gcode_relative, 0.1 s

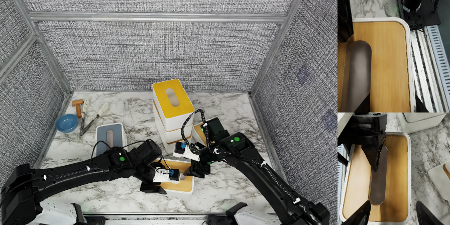R 174 -116 190, 4 61 -79, 99 -10 -3, 67. L 115 -33 142, -11 -59 -80, -98 17 0, 49. Camera -137 -43 881, 63 -1 -77, 0 -100 1

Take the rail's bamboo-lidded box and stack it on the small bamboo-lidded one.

T1 G91 G1 X0.8 Y5.8 Z-5.0 A0.0 B0.0 C0.0 S66.3
T2 G91 G1 X0.0 Y0.0 Z0.0 A0.0 B0.0 C0.0 S28.5
